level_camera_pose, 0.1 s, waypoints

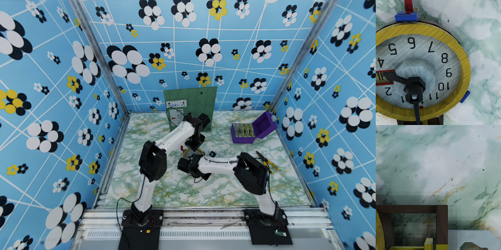R 92 859 376, 34 83 45, 76 5 -65, 15. L 33 764 463, 6 100 8, 66 -10 74, 37. Camera 893, -1 77 64, 100 2 0
R523715344534583545576505435015 L508691366506600508566490574037

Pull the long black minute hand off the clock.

R526714343538581544576500435000 L507692362501600501566498575036
